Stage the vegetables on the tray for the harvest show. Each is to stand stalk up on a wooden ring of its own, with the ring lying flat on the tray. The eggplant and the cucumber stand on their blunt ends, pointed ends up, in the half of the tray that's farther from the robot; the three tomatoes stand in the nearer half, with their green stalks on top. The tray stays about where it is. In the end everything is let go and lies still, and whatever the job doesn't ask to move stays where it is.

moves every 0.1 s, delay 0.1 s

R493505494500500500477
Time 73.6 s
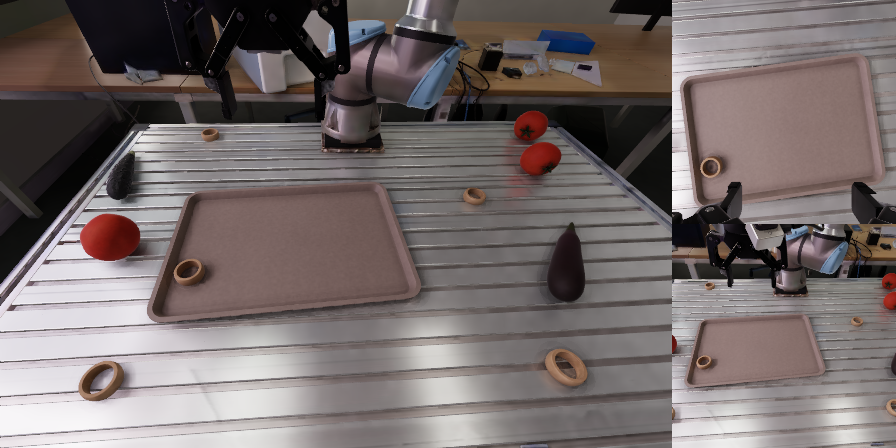C546 R485539323501600503600499496087

R487511488500500500477
R473520475499500500478
R465526468499500500495
R457532460
R455534459
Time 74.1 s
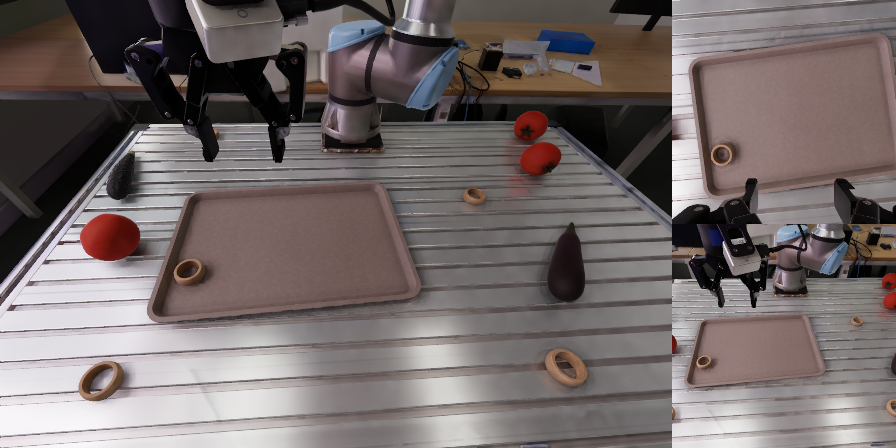C546 R475547314501600502600499496064

R454535457
R453535458499500501500
R454535458
R453536458
R454536458
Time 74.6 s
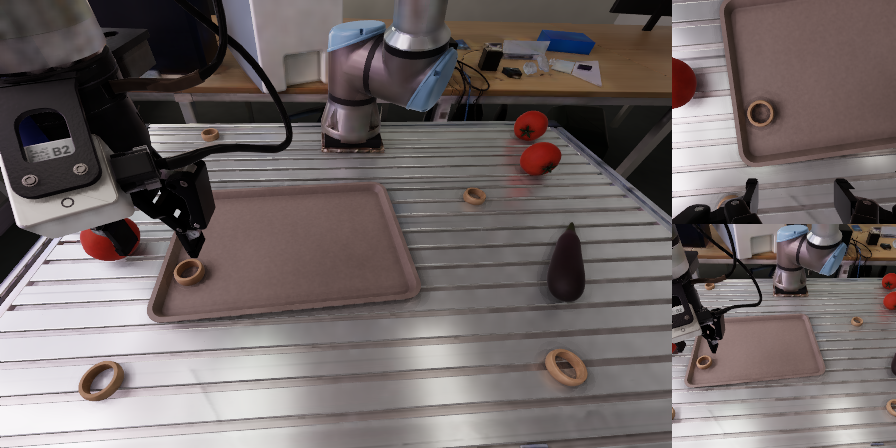C546 R454563296501600502600500496064

R454536458499500500500
R458532462
R463528466
R473520476
R481514483
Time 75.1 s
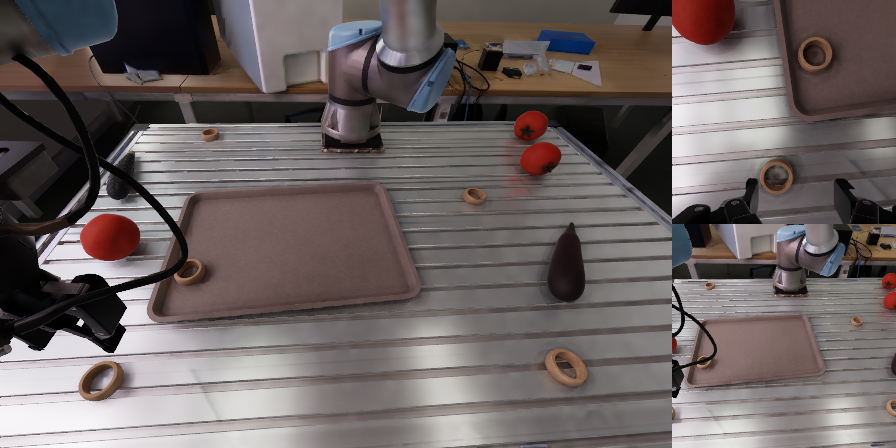C546 R436578279501600501600499496064

R490507492
R495503496
hold
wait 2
R499511500
R499523501499500501500
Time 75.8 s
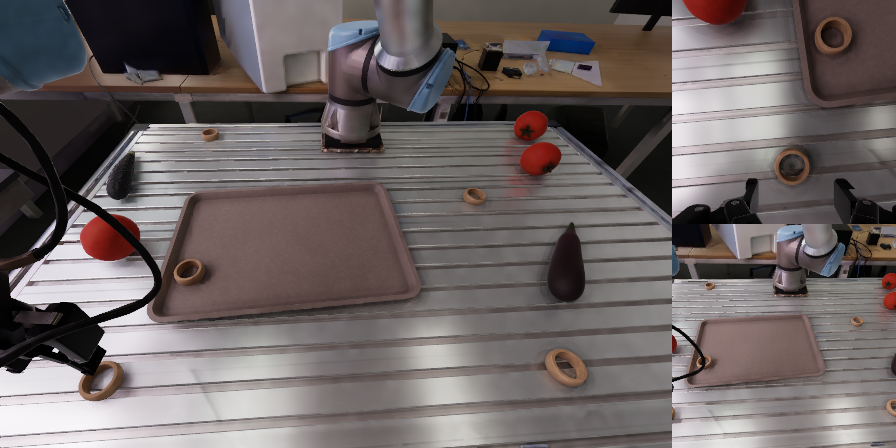C546 R432581276500600501600500496064

R500537502
R501544502
R501537502
R501527501
R500512501
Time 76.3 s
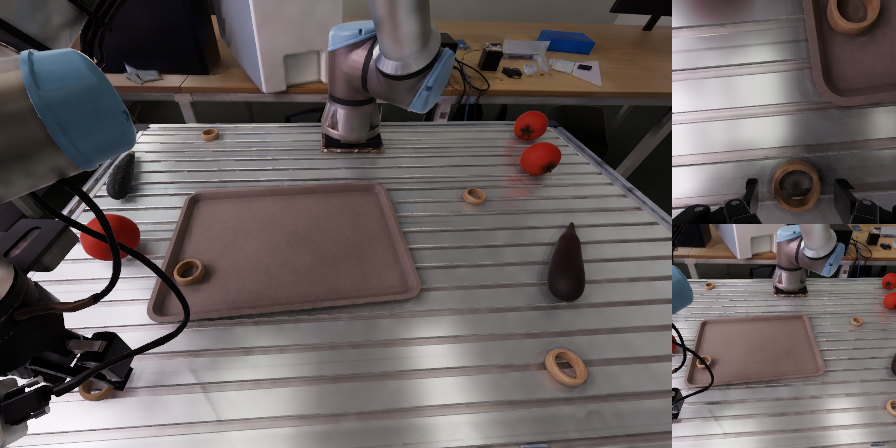C546 R432596276500600500600500496064

R500506501
hold
hold
R501501501500500500460
R500501501500500500460
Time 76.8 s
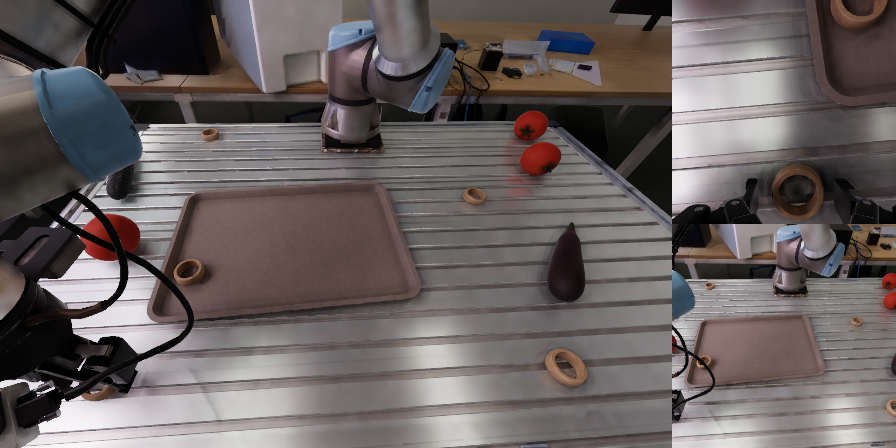C546 R432598276500600500600500496063

R500500500500500500460
R500499500500500500460
R500490500500500500460
R500480501500500500460
R504472514500500500460
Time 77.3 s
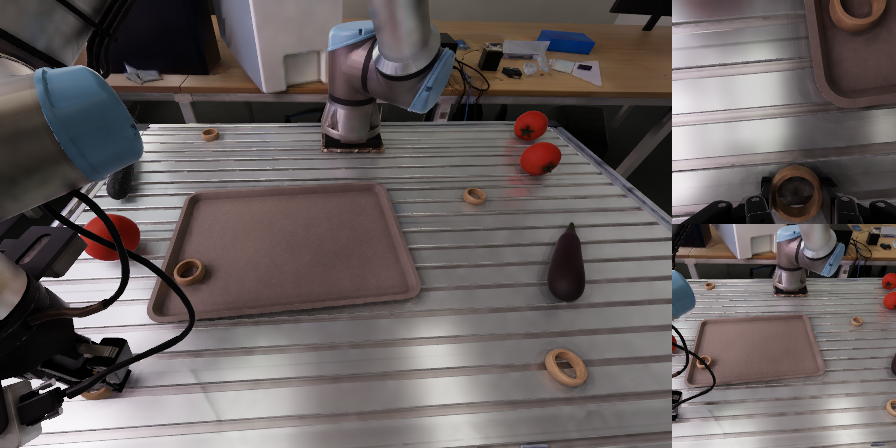C546 R432597276500600500600500496042

R508471527
R515477548
R518483559
R521490567
R521493567
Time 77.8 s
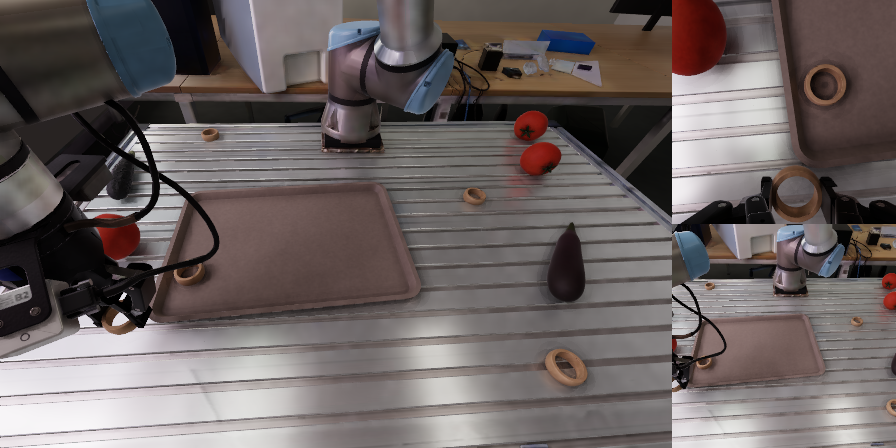C546 R438587294500600500600500496042

R521497568
R521499568
R521502568
R521503568
R520507565
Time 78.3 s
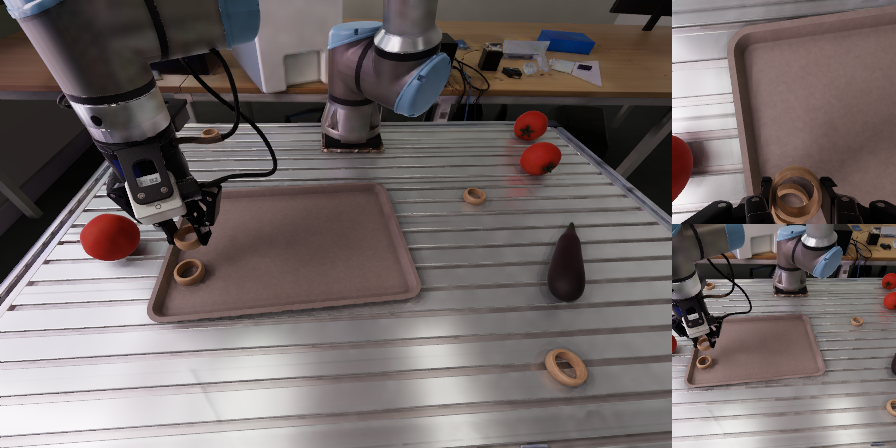C546 R448587325500600500600500496042

R520511562
R515518545
R510523532
R504522513
R502519506
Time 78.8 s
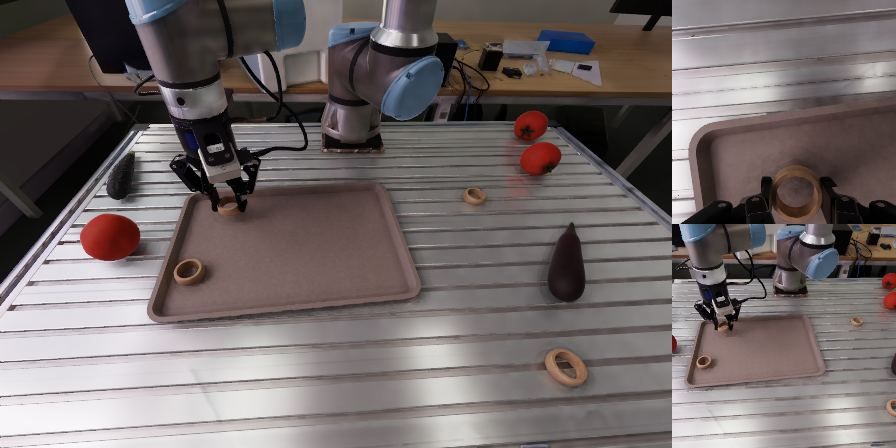C546 R455593347500600500600500496042

R500510499
R501505500
R501500500500500500523
R501500500500500500523
R501500500500500500523
